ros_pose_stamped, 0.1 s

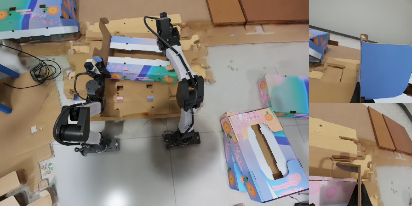R 535 -209 272, 76 -40 -51, -12 -87 49, 3. L 405 183 242, 98 -9 16, -13 -96 26, 3. Camera -151 -29 1017, 36 -6 -93, -8 -100 3
right_pose: {position: {x: 0.5355, y: -0.2089, z: 0.2724}, orientation: {x: 0.869, y: 0.054, z: 0.422, w: 0.254}}
right_gripper: {position: 0.0028}
left_pose: {position: {x: 0.4049, y: 0.1826, z: 0.2422}, orientation: {x: 0.647, y: 0.057, z: 0.749, w: 0.134}}
left_gripper: {position: 0.0030}

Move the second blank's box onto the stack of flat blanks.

right_pose: {position: {x: 0.5358, y: -0.2061, z: 0.2694}, orientation: {x: 0.872, y: 0.051, z: 0.420, w: 0.246}}
right_gripper: {position: 0.0144}
left_pose: {position: {x: 0.4060, y: 0.1825, z: 0.2377}, orientation: {x: 0.655, y: 0.056, z: 0.742, w: 0.132}}
left_gripper: {position: 0.0000}
